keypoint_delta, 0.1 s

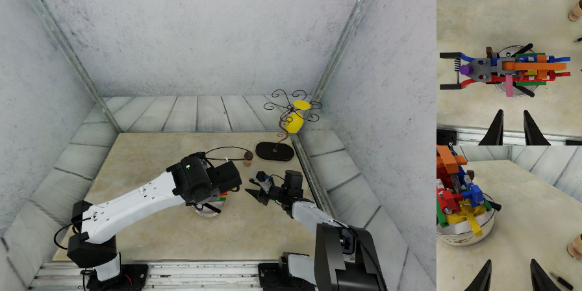R 139 673 358, -79 38 49, 50 -9 86, 44. L -52 538 273, -6 88 48, 100 2 9, 19. Camera 792, 0 75 66, 100 0 0

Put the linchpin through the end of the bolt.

R506504512507511501519558475 L498496497496499500505500500
